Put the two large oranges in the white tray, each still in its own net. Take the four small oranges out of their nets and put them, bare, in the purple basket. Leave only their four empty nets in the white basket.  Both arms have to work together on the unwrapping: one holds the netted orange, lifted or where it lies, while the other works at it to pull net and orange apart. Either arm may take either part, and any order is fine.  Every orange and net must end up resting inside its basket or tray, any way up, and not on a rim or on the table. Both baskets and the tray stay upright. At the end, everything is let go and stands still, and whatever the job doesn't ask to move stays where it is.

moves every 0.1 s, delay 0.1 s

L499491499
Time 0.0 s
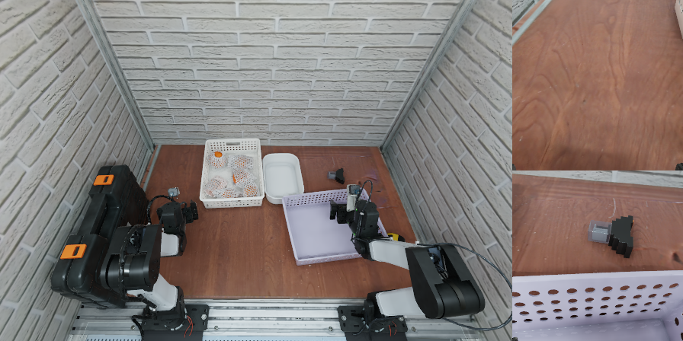C550 R586701382502544590600492501094 L426706383479545587598507520094

L499482497
L498460496500502501500
L497442496500504503500
L499439501496508506500
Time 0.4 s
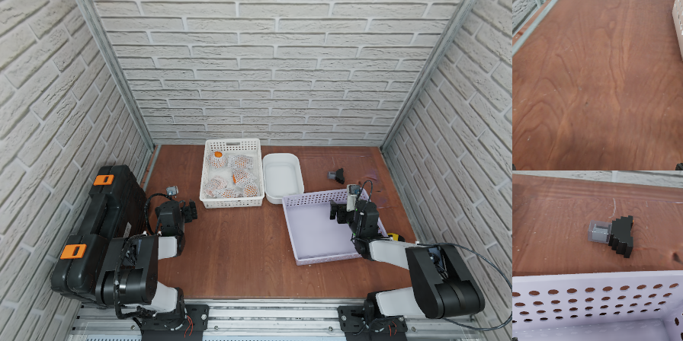C550 R586701382502544590600492501094 L426699381479544587598507520094

L503450503491513509500
L512480510484517512500
L517501515482520513500
L521511522482521514500
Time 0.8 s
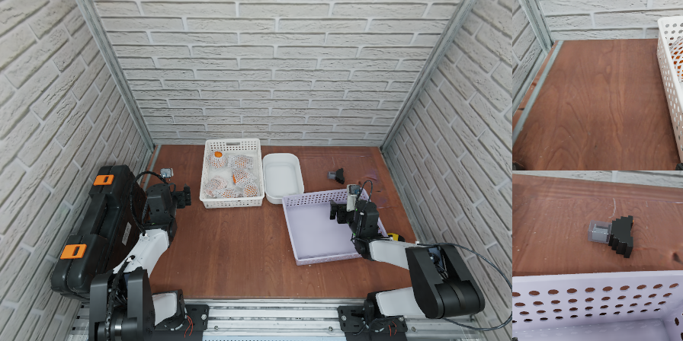C550 R586701382502544590600492501094 L426680385484543589598515510094

L523510526485522515500
L525503530488523515500
L526498531490524515500
L525496532491523515500
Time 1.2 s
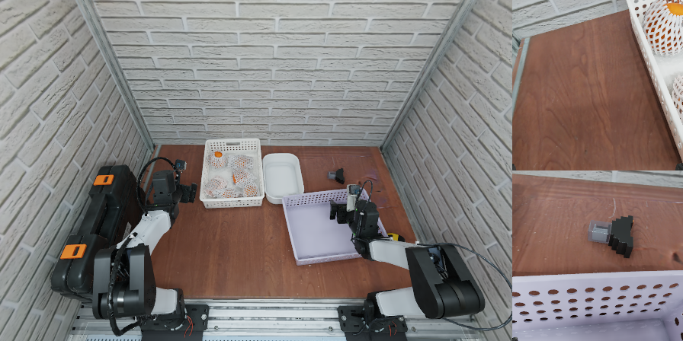C550 R586701382502544590600492501094 L431684394494556583595528488094

L525497531491523515500
L525500530490523515500
L524501529490523515500
L524501529489523515500
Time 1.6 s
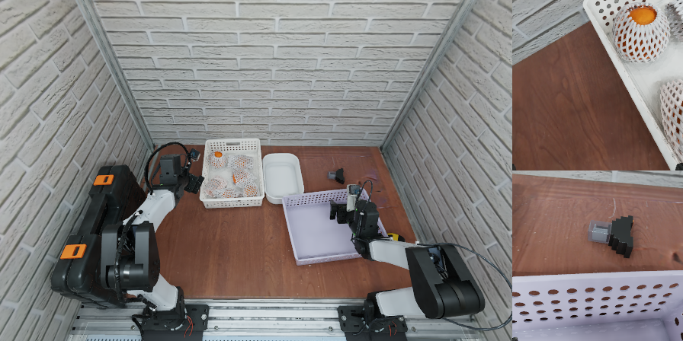C550 R586701382502544590600492501094 L437683405502563578585539466094

L524502527489524515500
L525502527489524515500
L525504525488524515500
L524506524488523515500
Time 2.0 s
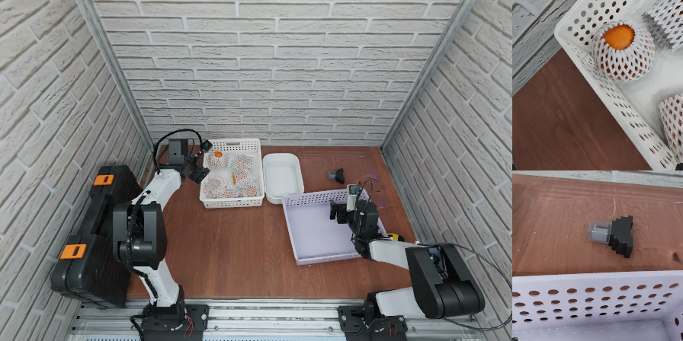C550 R586701382502544590600492501094 L443683416507570571570547446094

L522507520488521513500
L517508511489517510500
L515508507490515508500
L513507505491513507500
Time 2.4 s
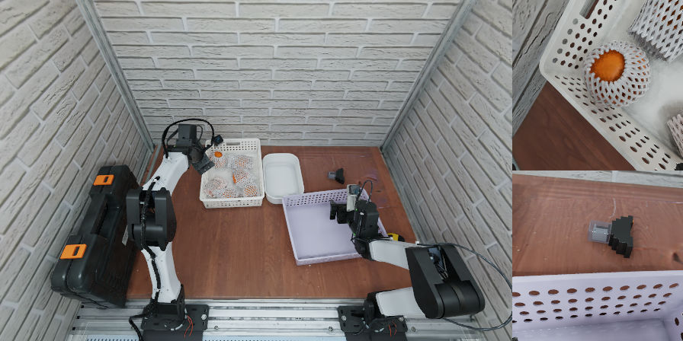C550 R586701382502544590600492501094 L448683425510576564552551431094

L514505506492512506500
L513505505493511505500
L511506503493510504500
L509506500494507503500
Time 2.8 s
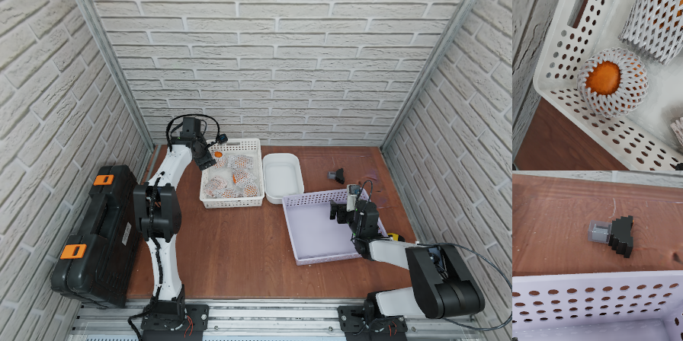C550 R586701382502544590600492501094 L450683428510580559542550424094

L508505500495507503500
L510505501495507503500
L510503504496507503500
L508504503496506502500
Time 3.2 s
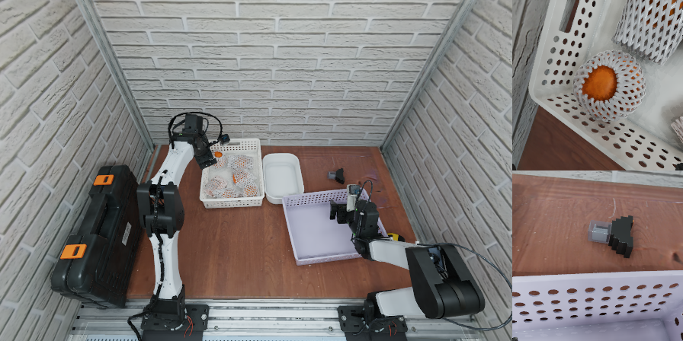C550 R586701382502544590600492501094 L452683430511582556536549421094

L506506499496504501500
L505505497496503501500
L504504497497503500500
L504503499498502500500
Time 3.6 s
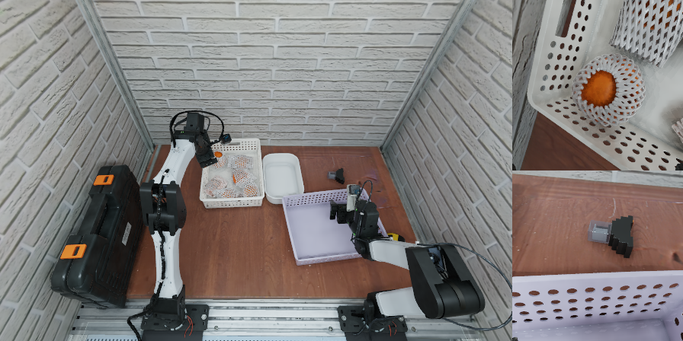C550 R586701382502544590600492501094 L452684430511583554534548419094

L505503499
L504503500
L504502500
L502501500
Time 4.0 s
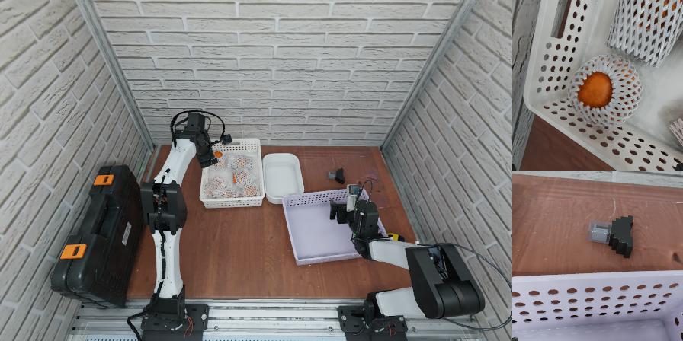C550 R586701382502544590600492501094 L453685430511584553533547418094

hold
hold
hold
hold
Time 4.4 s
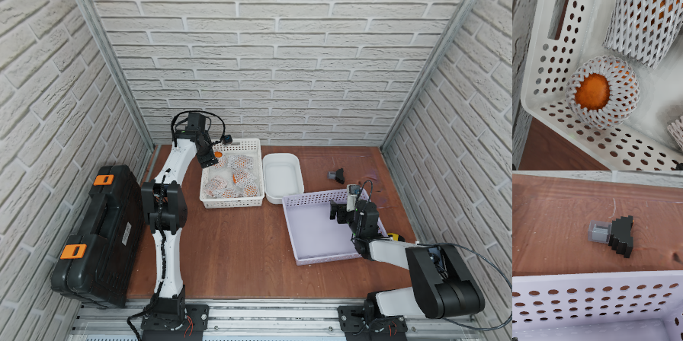C550 R586701382502544590600492501094 L453685430511584552532547418094

hold
L501506504500501500500
L502513508
L504526514499502499500
L506536519498503499500
L506532519
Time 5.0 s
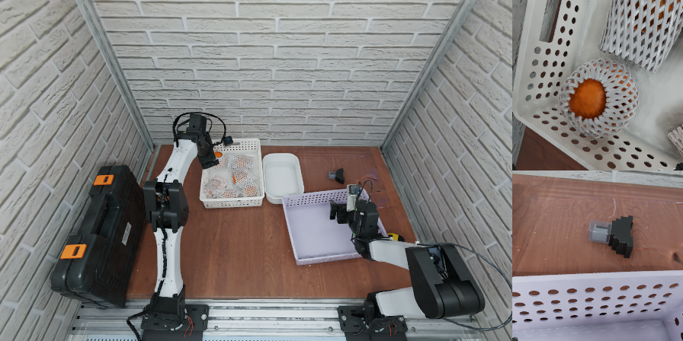C550 R586701382502544590600492501094 L454690432512585550531545416094

L505531521
L505525520
L504517520503501500500
L504516518503501500500
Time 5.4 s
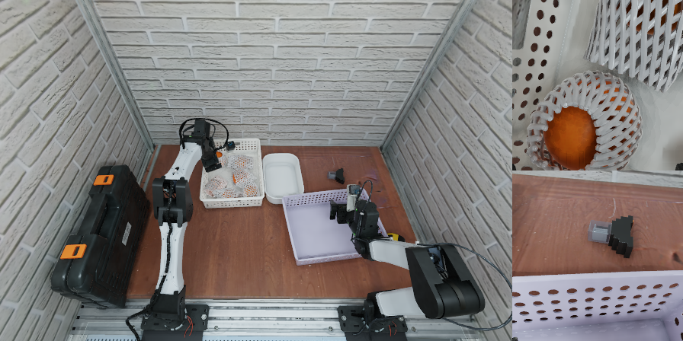C550 R586701382502544590600492501094 L455702437514587548530542415094

L503515515
L502517512
L502515511
L502511510
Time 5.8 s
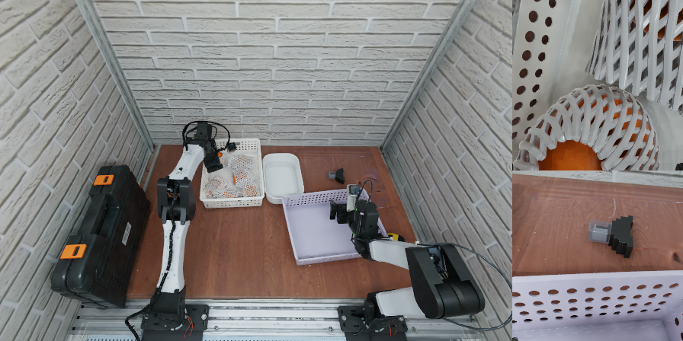C550 R586701382502544590600492501094 L456707441514586548530543415094

L502506508
L502505507
L502505508
L502507508
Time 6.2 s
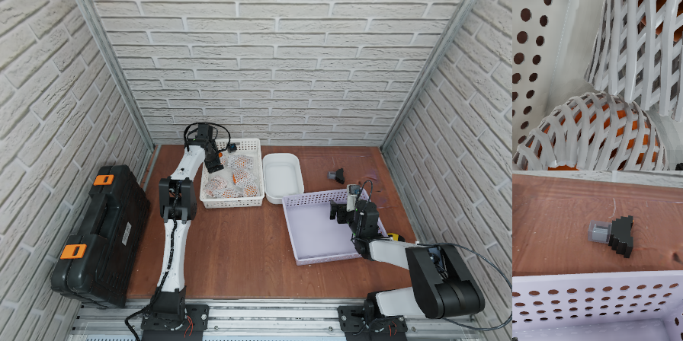C550 R586701382502544590600492501094 L456710443514586549530543415094

L502509508
L502507506
L502504505
L502501504
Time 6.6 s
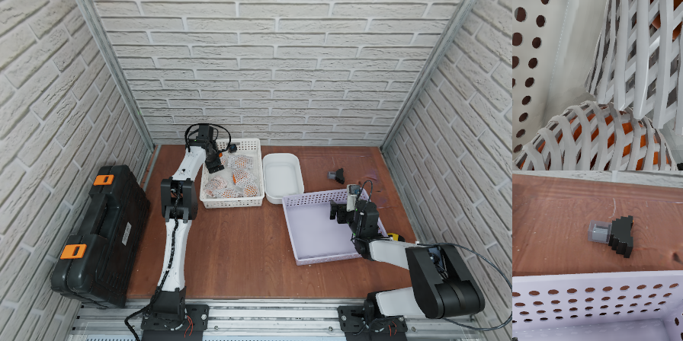C550 R586701382502544590600492501094 L456712444514586549530543415094

L501500503
L501501502
L501502502
L501502502
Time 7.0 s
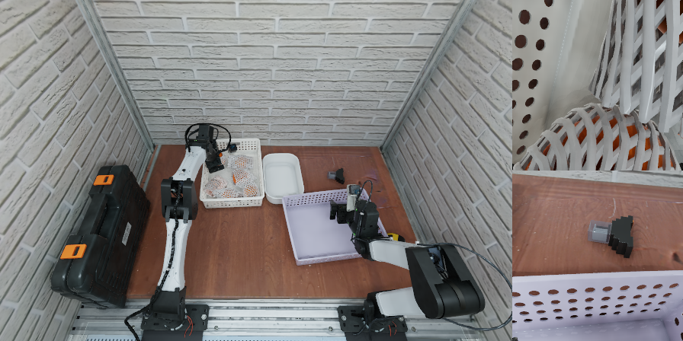C550 R586701382502544590600492501094 L456711444514586550530544415094

L501502501
L501502500
hold
hold
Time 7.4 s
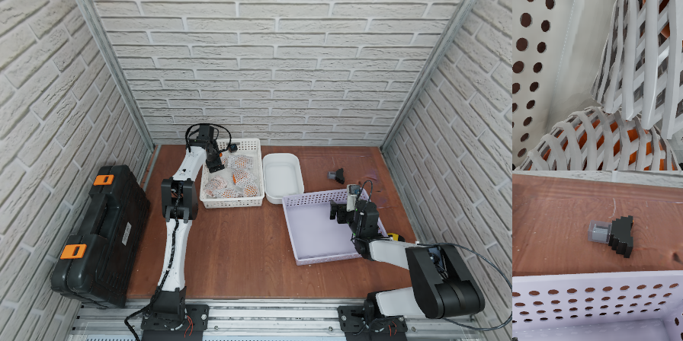C550 R586701382502544590600492501094 L457712445514585550530545416094

L499502499
L499502499
L499502499
L499502499499500500493
L499503499499500500493
L499502499499500500486
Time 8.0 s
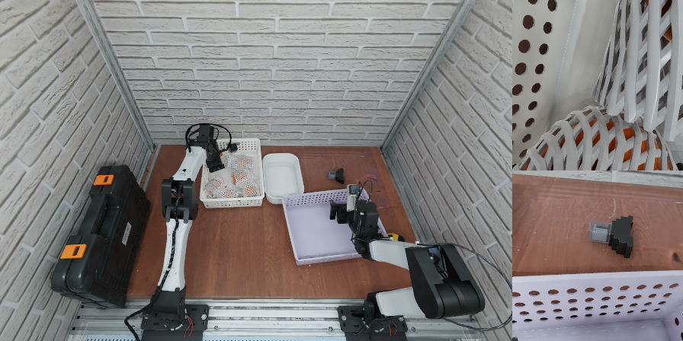C550 R586701382502544590600492501094 L457712445514585550530545416087

L499501499499500500486
L499499498499500500486
L498499497499499500486
L500488493499499500486
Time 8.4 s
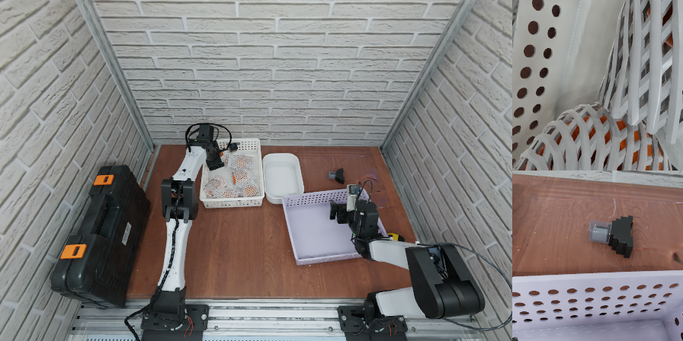C550 R586701382502544590600492501094 L457711445515585551529546416077

L501475490500499500486
L503458487503499499493
L505440484506499497493
L507421487514500493493
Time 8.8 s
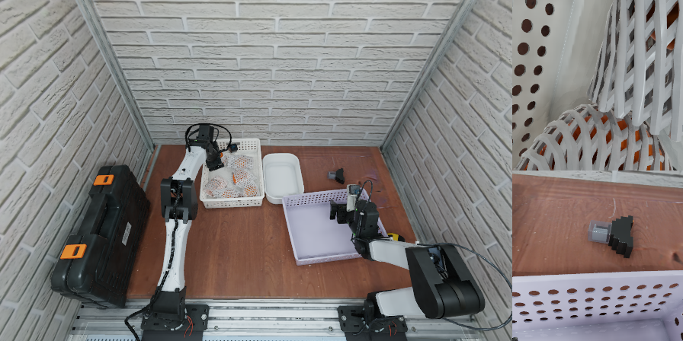C550 R586701382502544590600492501094 L457710443515586549529544415076

L506425496515499493490
L507419501521499490490
L518431504520499490490
L529443498518499490490
